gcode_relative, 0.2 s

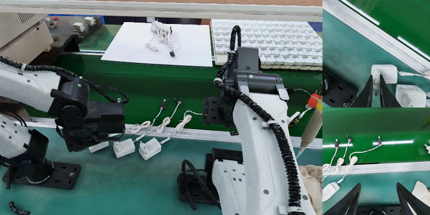R 155 -247 118, 50 -2 -87, -4 -100 0, 74. L 99 129 44, 34 23 -91, 56 -83 0, 13. Camera -227 -126 554, 68 8 -73, 11 -99 -2

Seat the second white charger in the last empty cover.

T1 G91 G1 X0.0 Y0.0 Z0.0 A0.0 B0.0 C0.0 S74.1
T2 G91 G1 X0.1 Y0.0 Z-0.5 A0.0 B0.0 C-0.1 S36.3
